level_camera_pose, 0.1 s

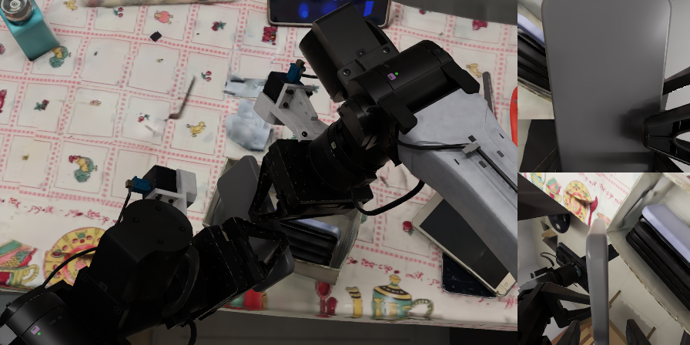R -20 679 210, -60 76 -23, 73 64 22, 36. L -35 696 169, 66 64 39, 61 -76 21, 66. Camera 861, -5 94 35, 100 5 0
R495670303440576477573564522036 L491674292566564539561424521066

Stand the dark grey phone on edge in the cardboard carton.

R495670303440577479574563523036 L491674293565565540562424522025
